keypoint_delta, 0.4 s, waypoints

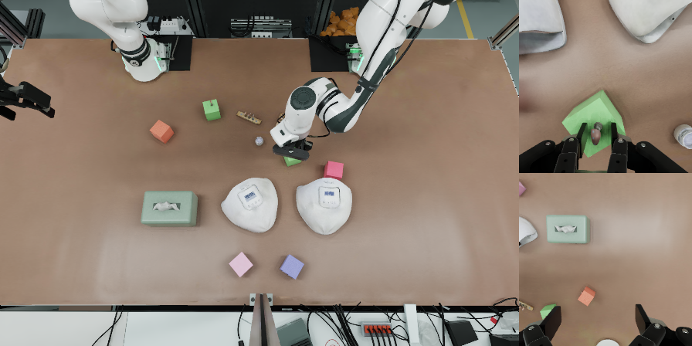R -517 550 327, 4 100 3, -100 4 -4, 89. L 128 989 431, 1 100 -1, -96 1 27, 32. Camera 1065, 0 95 32, 100 0 0

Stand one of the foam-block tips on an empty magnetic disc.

L502501499495500504503501499
